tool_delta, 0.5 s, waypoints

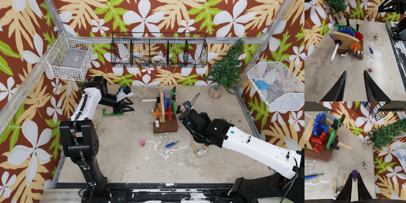R 218 626 429, 20 54 82, 82 -55 16, 11. L -107 645 508, 81 56 15, 18 0 -98, 36. Camera 874, 0 77 64, 100 0 0

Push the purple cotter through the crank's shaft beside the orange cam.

R585542432483557596489 L504500495501500502501
